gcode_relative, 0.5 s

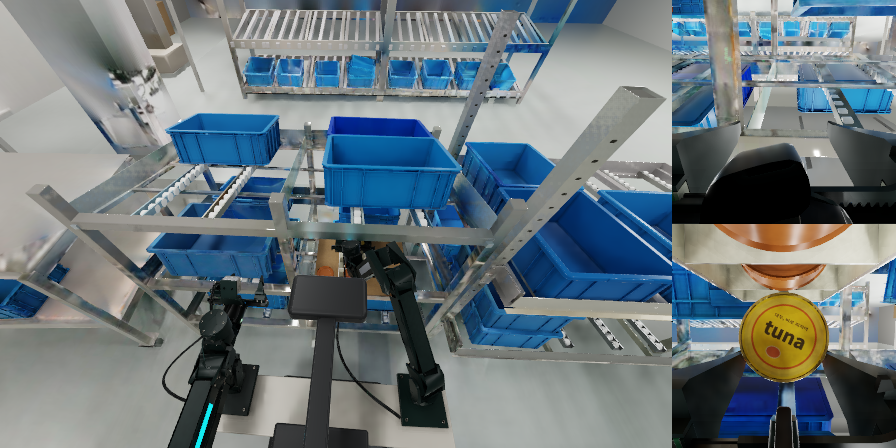R 544 -71 91, 93 -1 -36, 1 100 0, 67. L 245 255 259, 100 -3 -9, 3 100 -1, 84. Camera -113 -30 951, 65 3 -76, 5 -100 0

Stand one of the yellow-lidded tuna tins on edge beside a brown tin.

T1 G91 G1 X-7.2 Y-0.3 Z-7.3 A0.0 B0.2 C0.0 S45.6
